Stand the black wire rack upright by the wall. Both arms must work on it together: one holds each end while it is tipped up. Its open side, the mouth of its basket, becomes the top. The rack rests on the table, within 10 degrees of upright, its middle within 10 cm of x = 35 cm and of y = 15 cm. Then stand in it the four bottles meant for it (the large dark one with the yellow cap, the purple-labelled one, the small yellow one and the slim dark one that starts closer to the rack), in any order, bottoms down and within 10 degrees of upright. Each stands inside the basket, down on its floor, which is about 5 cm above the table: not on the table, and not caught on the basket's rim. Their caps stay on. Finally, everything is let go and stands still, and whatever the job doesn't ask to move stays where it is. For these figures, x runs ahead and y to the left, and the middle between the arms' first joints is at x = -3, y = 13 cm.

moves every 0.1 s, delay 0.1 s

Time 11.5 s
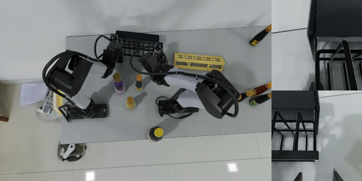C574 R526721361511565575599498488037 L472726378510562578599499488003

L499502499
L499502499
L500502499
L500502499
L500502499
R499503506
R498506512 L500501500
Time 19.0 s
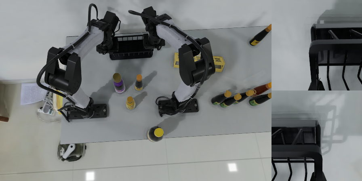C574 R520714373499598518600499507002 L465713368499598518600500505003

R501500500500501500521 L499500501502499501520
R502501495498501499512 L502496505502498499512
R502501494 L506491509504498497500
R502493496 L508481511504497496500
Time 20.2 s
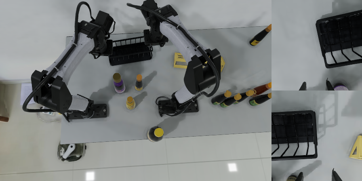C574 R519692365498598522599499515036 L460695354499597525600502495023

R487471434512474503508 L492493454515509496500
R490484433510473503510 L495495471512505496500
R492489435510472504506 L498494482509503496500
R495491436510471505500 L501492494507500496500
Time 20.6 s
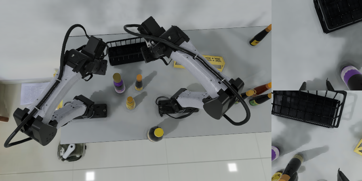C574 R514682343484593533590500543050 L456695338504593537599502483023

R495491437510470505500 L502491499505499496500
R496493445509474505500 L504490503504498496500
R497495454507479506500 L504491503504498496500
R495506476505489504500 L504490503504498496500
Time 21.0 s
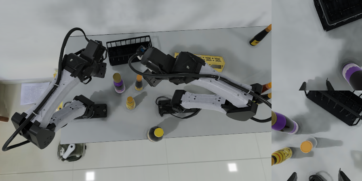C574 R512679321465588533569500572051 L456695336504592538598503482023

R493514494503497502500 L504490503504498496500
R492518505 L504491503504498496500
R493516506 L503492503503498496500
R495510504 L503493503503498497500
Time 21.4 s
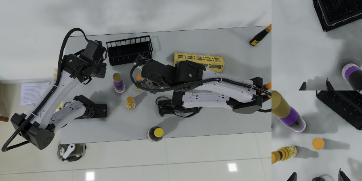C574 R509683318460585534565500576051 L456694336505592539598502482023

R498505502 L503494504502499498500
L503494503
L502495503
L501497502
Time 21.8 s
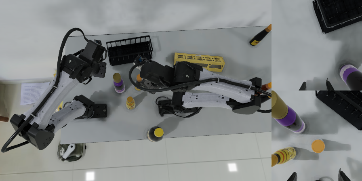C574 R509685318461585534565500576051 L456693336506591541599501483023

hold
hold
hold
hold
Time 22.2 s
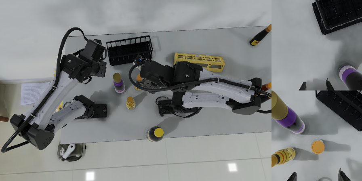C574 R509685319461585535565499576051 L457693337507591541599500483023

hold
R495506503
R491513507
R486527511499498499500
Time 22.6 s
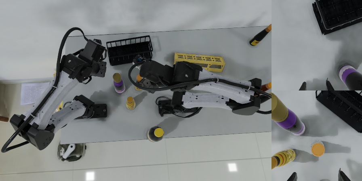C574 R507686320460584535565499576051 L457693337507591541599500483023

R483538513498497499500
R487535509498497498500
R492527504498497497500
R495512500499497499500
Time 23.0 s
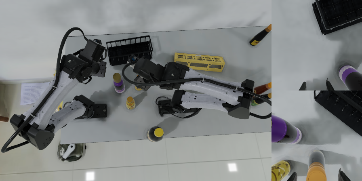C574 R502697325461585535565499576051 L457693337507591541599500483023

R498504499
R499499498499499501460
R499499498499499501460
R499499498499500501469
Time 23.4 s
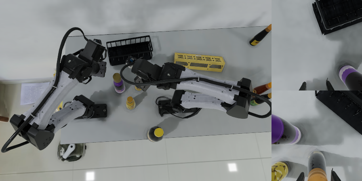C574 R501699325462586534564498577028 L457693337507591541599500483023

R500499498499500501476
R499493499499500501476
R498487499499500501476
R495470501
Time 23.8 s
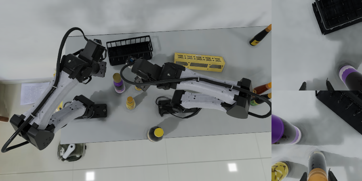C574 R502699325462586534564498577024 L457693337507591541599500483023

R490453504
R484433517502500505490
R484423527503501507490
R488424536504501506490
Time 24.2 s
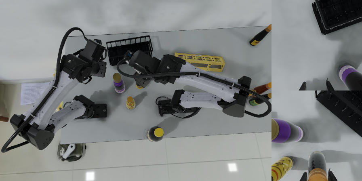C574 R501688327465589531565499576024 L457693337507591541598500483023

R491427539503499505490
R490437548503498504490
R488446554503497504490
R486463561503496503490
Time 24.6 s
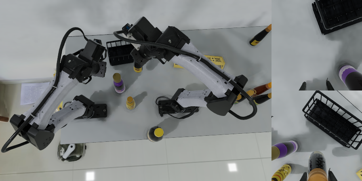C574 R499668342466588533569500572024 L457693337507591541598500483023

R486474564503496503490
R487486564503496503490
R486493563503496503490
R485497548504496503490
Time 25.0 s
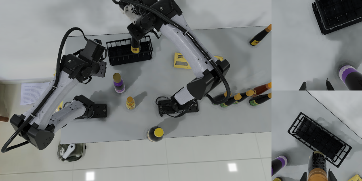C574 R497665365467588533571500571024 L457693337507591541598500483023

R485499533504496504490
R486499515504496504490
R486498507504497504490
R490498501502498503490
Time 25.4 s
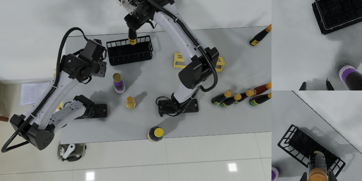C574 R493668376465587534569500572024 L457693337507591541598500483023

R494500498
R496497498
R495496498
R495496499
R495496499
R496497499
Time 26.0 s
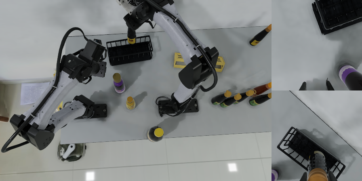C574 R493669376464587534569500572024 L457693337507591541598500483023

R496497499
R497497499
R498497499
R499497500
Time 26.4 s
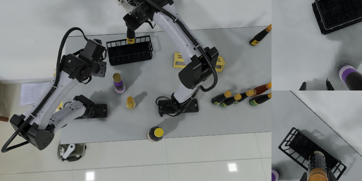C574 R492669376463587534569500573024 L457693337507591541598500483023

R499497500
R499498500
R500498500
R500498501
R500498501
R500498501
R500498501
R500498501
R500498501
R502503499 L502499494501503499500
R504509496 L503497487501506499500
R505526495 L506493470502515499511
R507541492 L508491456503522500511
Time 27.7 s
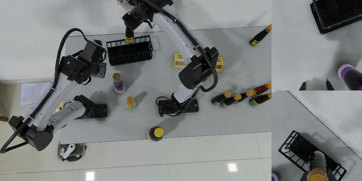C574 R491670377462585536568500573024 L457691334509590542598500479025

R507544492 L513486451504530499515
R507541491497501498490 L515484452504533499510
R507529492 L522484458504533498514
R507519493 L528486462504532498510
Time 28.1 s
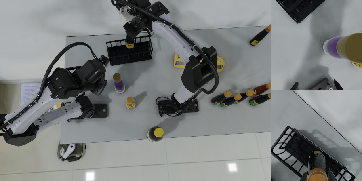C574 R491683377462586535568500573024 L463687316527589537581499442045

R506509493 L532488463504530497507
R506504494 L534491463503528497500
R506503494500500499521 L532495467503524498500
R506503494500500499521 L531496471503522497500
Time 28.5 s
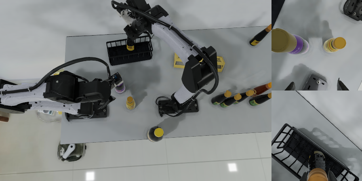C574 R491686376463586535568500573025 L475682301545586523549498413053

R506503494500500499517 L524506484503513498500
R506507494 L519515495503507499500
R505509495 L512523502503503502500
R504508497 L507530504503502506500
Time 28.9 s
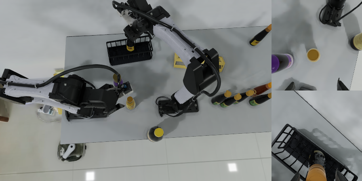C574 R492685375462585536568500573043 L484681295554582517535496406053

R503505498 L502524504502501506500
R502502500 L498518503501501506500
L497513502501501504500
L497512501501501504500
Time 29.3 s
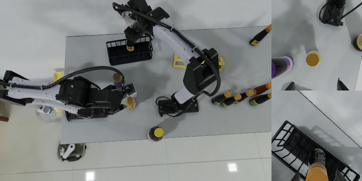C574 R492686375463586535568500573043 L486685296553583517534498406053

L497512501501500504500
L496512501501500504500
L497510501
L498506501
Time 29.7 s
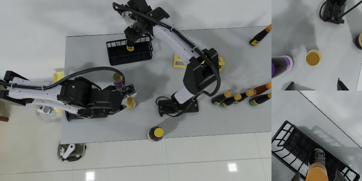C574 R492686375463586535568500573043 L486687296551584517534499406053

L500503501
hold
hold
hold
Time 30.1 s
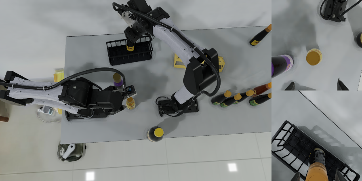C574 R492686375463586535568500573043 L485688296550585518533500406053

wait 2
R503493497
R506486494
R509475492
R510465492503500502500
R518476491502496501500
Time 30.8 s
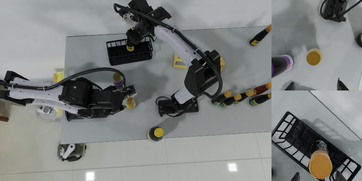C574 R495685370465589531568501573043 L485688296550585518533500406053

R527492489501492499500
R536505474498486497500 L503507504
R541515456496480496500 L507514508
R532500442498478500506 L513529509
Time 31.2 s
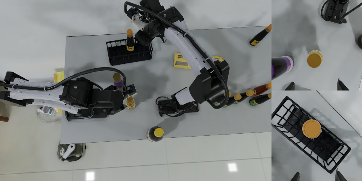C574 R507682364467590528564499577043 L487689297551584519535500406053

R521482436502478505506 L519539508
R506464436505479511506 L515536504499503503500
R499457438506482513500 L509527501499504503500
R491453441505483515500 L504512498498503501500
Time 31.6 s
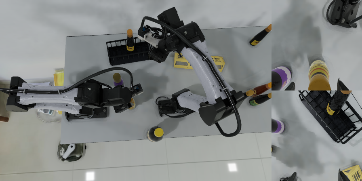C574 R517676342460589522548499588051 L493701301550584520536501407053

R485446444505484517500 L501505497498503501500
R483443444505483518505 L501500497499502500460
R484444443503482518505 L501500497499502500460
R487449441500481517505 L501499497499501499466
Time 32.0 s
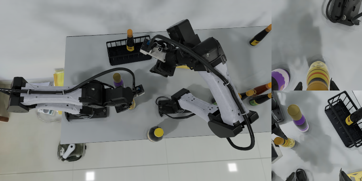C574 R515660323444581520530497595055 L493703301549585519535501406031

R490452439498480516500 L500499497499501499472
R495464442495478512500 L501493498499501500472
R502472447495479509500 L502487498499501500472
R509485453495478505500 L506467499
